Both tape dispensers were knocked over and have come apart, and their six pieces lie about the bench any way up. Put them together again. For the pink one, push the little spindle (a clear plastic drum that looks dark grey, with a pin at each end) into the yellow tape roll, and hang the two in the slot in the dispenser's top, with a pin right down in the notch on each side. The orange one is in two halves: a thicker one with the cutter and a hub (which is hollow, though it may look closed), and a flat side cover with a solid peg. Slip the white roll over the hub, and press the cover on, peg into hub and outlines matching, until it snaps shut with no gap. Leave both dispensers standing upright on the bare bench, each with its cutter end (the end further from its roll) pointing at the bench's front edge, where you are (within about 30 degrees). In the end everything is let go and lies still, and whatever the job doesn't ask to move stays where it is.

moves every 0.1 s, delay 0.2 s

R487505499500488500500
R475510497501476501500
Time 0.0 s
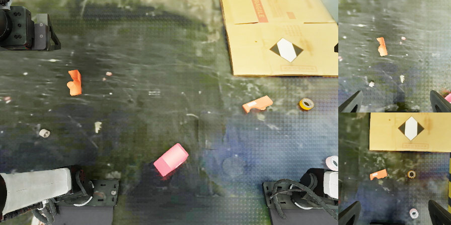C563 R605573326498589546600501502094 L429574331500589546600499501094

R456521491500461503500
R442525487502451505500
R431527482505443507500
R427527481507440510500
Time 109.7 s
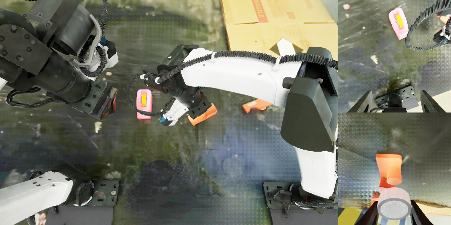C563 R527633323539590520451502587043 L462594305510597522590500457068

R495509497500504502490
R498508498500504502490
R498507498500503502490
R498506498500503502490
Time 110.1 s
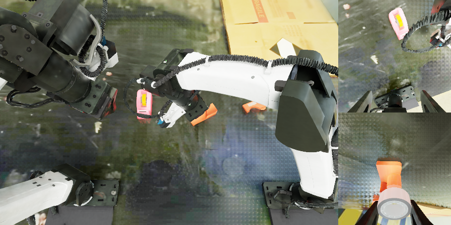C563 R526634322539590520451502587043 L462594305510597522590500457068

R498506498500503502490
R498506499500503502490
R498506499500503502490
R498506498500503502490
R498505498
R499504498
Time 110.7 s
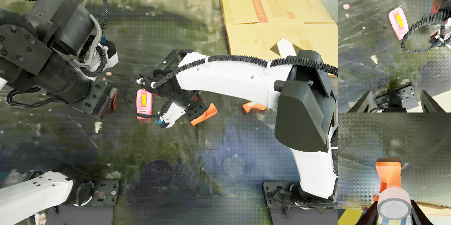C563 R525635322539590520452501588043 L462594305510597522590500457068

R499503498
R500502498
hold
hold
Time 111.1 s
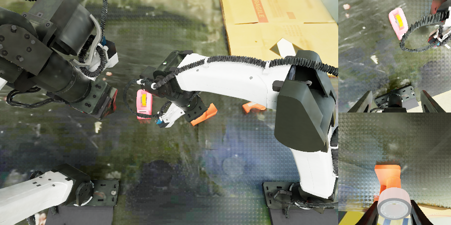C563 R525636322538590520454500589043 L462594305510597522590500457068

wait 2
R500501500
R499503500
R499504500
R499505500
R500506500
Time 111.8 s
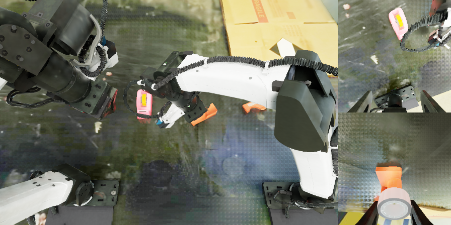C563 R525636322538590519454501589043 L462594305510597522590500457068

R500505500
R499504500
R499502500
hold
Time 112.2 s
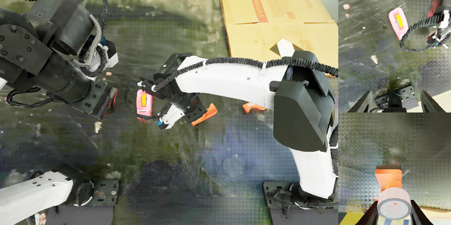C563 R525638322538590519454501589043 L462594305510597522590500457068

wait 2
R501501501
R503501502
R504501503
R505500504
R504499504500499501490
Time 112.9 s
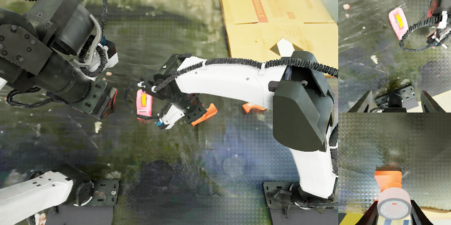C563 R525638322538590519454501589043 L462594305510597522590500457068

R504499504
R504499505499498504490
R505499505497498506490
R505500505496498509490
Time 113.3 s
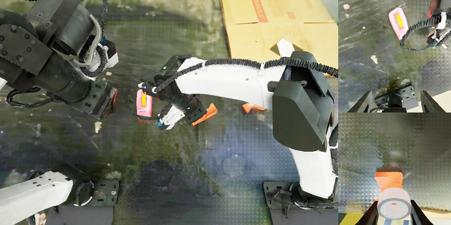C563 R525639322538590519454501589043 L462594305510597522590500457068

R505500506495499510490
R505500505493499511490
R504500505493499512490
R505501503492499512490
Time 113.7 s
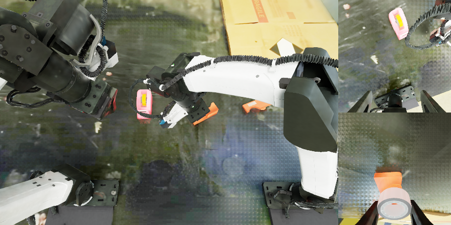C563 R527639323533593518453499588043 L462594305510597522590500457068

R506502503492499513490
R506503502492499512490
R507504503493498511490
R507504503494498508490
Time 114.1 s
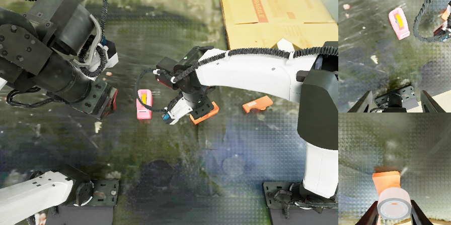C563 R528639324522597513454499589043 L462594305510597522590500457068

R506501503496498508490
R505500503498499505490
R505499503499499504490
R504498503
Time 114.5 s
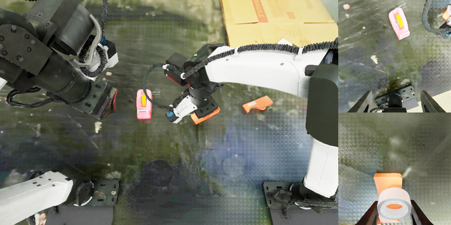C563 R529641324515599507454501589043 L462594305510597522590500457068

R504498503
R504497503
R504497503
R504497503
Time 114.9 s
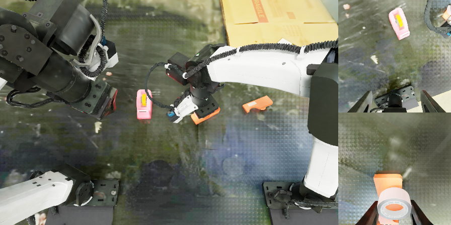C563 R529641324514599506454501589043 L462594305510597522590500457068

R504497503
R503496502
R502496501
R501496501
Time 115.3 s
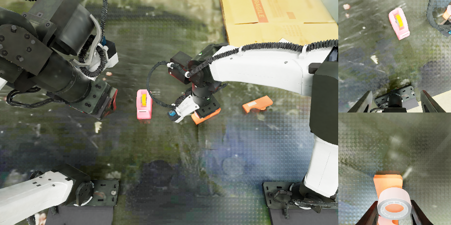C563 R530642324512599505454501589043 L462594305510597522590500457068

R501496501
R501495501
R500496501
R500496501
R500496501
R500496501
R500496501
R500496501
R499497500
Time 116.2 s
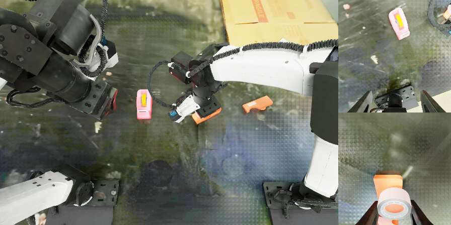C563 R530642324512599505454501589043 L462594305510597522590500457068

hold
hold
hold
hold
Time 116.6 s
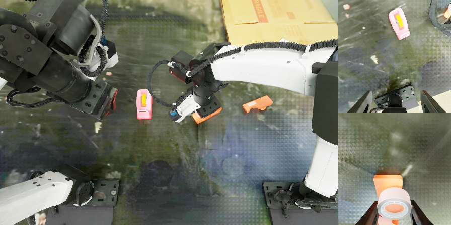C563 R531641324512599505454501589043 L462594305510597522590500457068

R498501501499500502490
R499502501498500504490
R498504501498500505490
R498505501497500507490
R497507499496500508490
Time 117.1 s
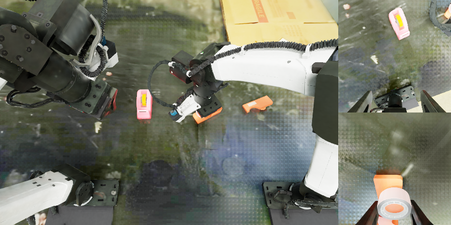C563 R531641325513599505454501589043 L462594305510597522590500457068

R494508499496499510490
R492507499496499510490
R490506499497499510490
R489505500498499508518
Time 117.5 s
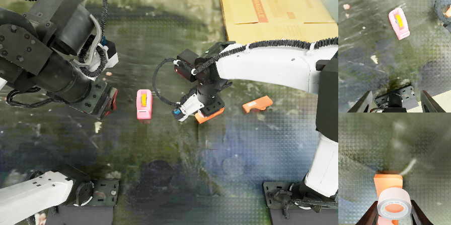C563 R533642325510599503454502589043 L462594305510597522590500457068

R490505499498500507518
R491505499498500506517
R492505499498500506500
R493504499499500505500
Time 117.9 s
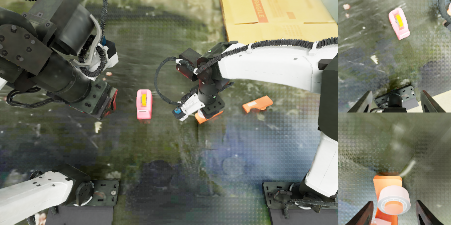C563 R533642325507600502454502589059 L462594305510597522590500457068

R496503500499500503500
R497501500
hold
hold
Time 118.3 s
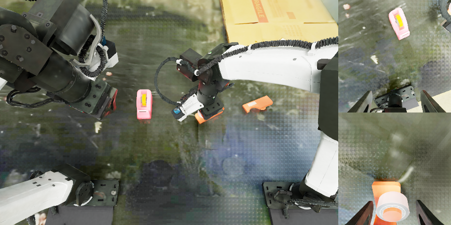C563 R531644324503600500454501589060 L462594305510597522590500457068

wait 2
R501490501
R501480500
R507470502500511498500
R513462503500522498500
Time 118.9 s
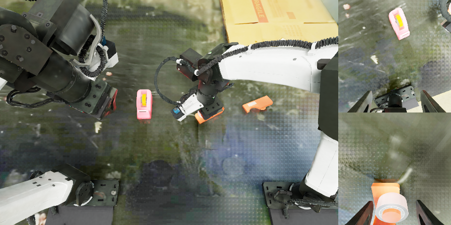C563 R531643324502600500454501589060 L462594305510597522590500457068

R524466503500541496500
R533474501499555493500
R537482500499565492500
R537486501500570491500
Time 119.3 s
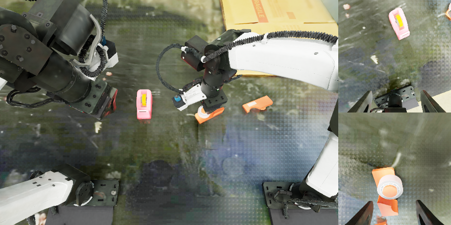C563 R534634326501600501474499596060 L462594305510597522590500457068

R537487503502572490500
R538488503503572489500
R538490504504570489500
R538491504504568488500
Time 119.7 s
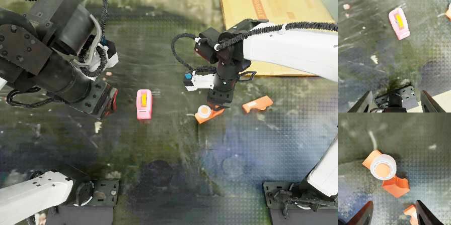C563 R543631327505600497537501593060 L462594305510597522590500457068

R538493504505566488500
R539495504505566488500
R539497503505565487513
R540499502505565486513
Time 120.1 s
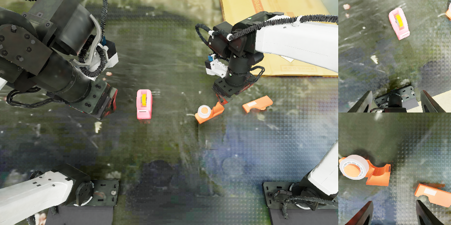C563 R552629329509599494586495551060 L462594305510597522590500457068

R540502501505564486507
R540504500505564485500
R540506500505564484500
R540507500505564484500
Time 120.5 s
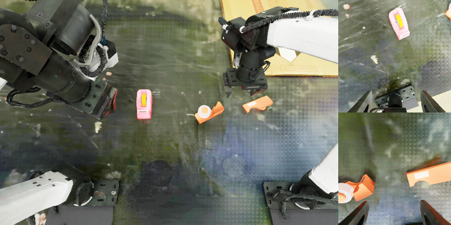C563 R562630332511599492599488492072 L462594305510597522590500457068

R540510500504562483500
R541513499503560483500
R538514498502553483500
R535517496500546484500
